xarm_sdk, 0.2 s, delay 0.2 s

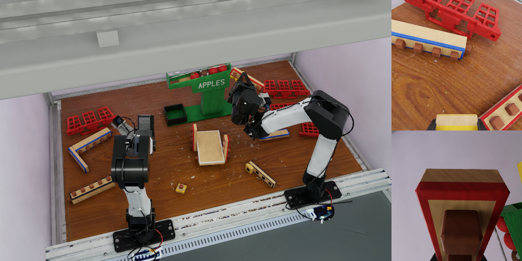R 369 -142 287, 92 -37 11, 22 29 -93, 31. L 363 307 83, 72 39 -58, 57 -81 16, 30. Camera -598 311 1164, 65 -19 -74, -27 -96 1
right.set_servo_cartesian([368.8, -141.9, 287.2, -83.6, 20.4, -109.6])
right.set_gripper_position(292)
left.set_servo_cartesian([363.5, 307.0, 83.2, 164.5, -53.0, 47.5])
left.set_gripper_position(284)

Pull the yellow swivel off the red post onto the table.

right.set_servo_cartesian([367.9, -140.8, 285.7, -83.7, 20.1, -109.0])
right.set_gripper_position(0)
left.set_servo_cartesian([354.9, 370.0, 59.5, 180.4, -59.2, 42.5])
left.set_gripper_position(0)
